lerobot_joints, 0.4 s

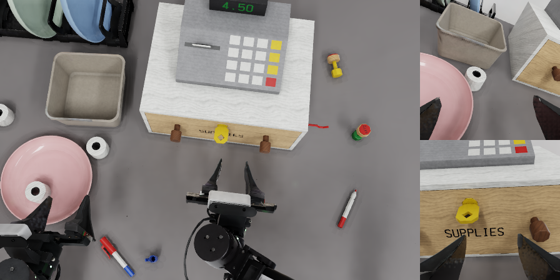R joints 58 100 41 39 57 21, 333 -45 121, 97 -4 -23, -5 -100 -6, 49. L joints -5 13 9 -14 5 -24, 242 270 127, 93 -13 -35, 2 -92 40, 86. Camera 160 5 907, 28 0 -96, 6 -100 2
{"right_j1.pos": 58.2, "right_j2.pos": 100.4, "right_j3.pos": 40.9, "right_j4.pos": 39.3, "right_j5.pos": 57.0, "right_j6.pos": 21.2, "right_grip.pos": 57, "left_j1.pos": -5.2, "left_j2.pos": 13.2, "left_j3.pos": 9.3, "left_j4.pos": -14.3, "left_j5.pos": 4.9, "left_j6.pos": -23.7, "left_grip.pos": 100}

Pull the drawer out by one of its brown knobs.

{"right_j1.pos": 46.6, "right_j2.pos": 88.2, "right_j3.pos": 46.3, "right_j4.pos": 1.2, "right_j5.pos": 39.0, "right_j6.pos": 30.9, "right_grip.pos": 58, "left_j1.pos": -5.2, "left_j2.pos": 13.2, "left_j3.pos": 9.3, "left_j4.pos": -14.3, "left_j5.pos": 4.9, "left_j6.pos": -23.7, "left_grip.pos": 100}
